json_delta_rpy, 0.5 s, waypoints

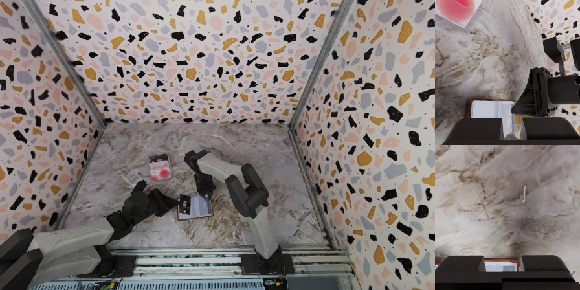R 261 -69 21, 0 -5 -100, 18 -98 5, 11. L 213 52 80, 67 -59 -45, 9 -54 84, 0. Camera -123 -90 870, 64 -3 -77, -2 -100 2

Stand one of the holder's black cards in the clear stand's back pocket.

{"right": {"position": {"x": 0.4, "y": 4.4, "z": -4.7}, "rotation": {"roll": -0.6, "pitch": 0.2, "yaw": -0.4}, "grip": 0.30}, "left": {"position": {"x": 48.8, "y": 43.5, "z": 36.7}, "rotation": {"roll": 10.2, "pitch": -6.5, "yaw": -15.6}}}
